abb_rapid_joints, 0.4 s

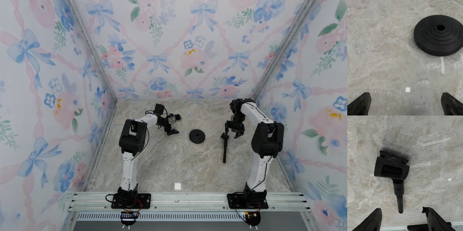R joints 2 121 103 -85 -4 16, 353 -281 87, -23 6 -97, -26 -97 0, 60. L joints -15 127 88 -23 44 60, 451 62 45, 14 -76 -63, -99 -11 -9, 92. Camera -127 84 883, 63 0 -78, 0 -100 0
T_ROB_R: MoveAbsJ [1.9,120.9,103.3,-85.3,-4.0,16.4], vmax, fine, tool0;
T_ROB_R: g_MoveTo 59.9;
T_ROB_L: MoveAbsJ [-15.0,126.9,87.9,-22.8,43.8,59.8], vmax, fine, tool0;
T_ROB_L: g_MoveTo 92.2;

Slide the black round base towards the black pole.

T_ROB_R: MoveAbsJ [2.1,121.6,104.4,-89.0,-5.0,16.7], vmax, fine, tool0;
T_ROB_R: g_MoveTo 59.0;
T_ROB_L: MoveAbsJ [-16.5,135.8,97.8,-35.8,57.1,71.4], vmax, fine, tool0;
